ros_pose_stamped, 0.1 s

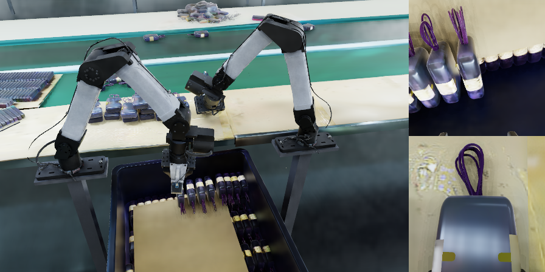R 260 -88 24, 69 1 -73, 4 -100 3, 60. L -29 60 -37, 24 3 -97, 17 98 7, 44. Camera -813 116 697, 79 -14 -60, -18 -98 0
right_pose: {position: {x: 0.2598, y: -0.0885, z: 0.0238}, orientation: {x: 0.929, y: 0.026, z: 0.369, w: 0.005}}
right_gripper: {position: 0.0602}
left_pose: {position: {x: -0.0292, y: 0.0601, z: -0.0374}, orientation: {x: 0.091, y: 0.988, z: 0.026, w: 0.119}}
left_gripper: {position: 0.0444}

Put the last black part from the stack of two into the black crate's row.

right_pose: {position: {x: 0.2548, y: -0.0893, z: 0.0788}, orientation: {x: 0.927, y: 0.023, z: 0.374, w: -0.001}}
right_gripper: {position: 0.0483}
left_pose: {position: {x: -0.0301, y: 0.0654, z: -0.0162}, orientation: {x: 0.134, y: 0.976, z: 0.029, w: 0.171}}
left_gripper: {position: 0.0601}
